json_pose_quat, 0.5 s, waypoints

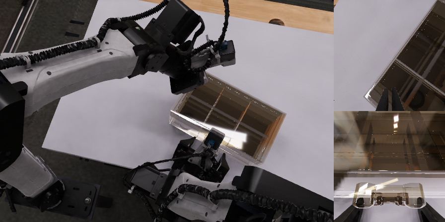R 176 -108 22, 78 -28 -56, -33 -94 1, 77. L 314 -62 119, 20 -58 -79, -95 -31 -1, 6. Camera 14 -40 709, 33 7 -94, 20 -98 0
{"right": {"position": [0.176, -0.108, 0.022], "rotation": [0.084, 0.871, -0.148, 0.462], "gripper": 0.077}, "left": {"position": [0.314, -0.062, 0.119], "rotation": [0.187, 0.764, -0.557, 0.265], "gripper": 0.006}}

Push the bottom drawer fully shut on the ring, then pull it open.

{"right": {"position": [0.180, -0.107, 0.023], "rotation": [0.082, 0.869, -0.147, 0.464], "gripper": 0.078}, "left": {"position": [0.310, -0.052, 0.111], "rotation": [0.180, 0.774, -0.556, 0.245]}}
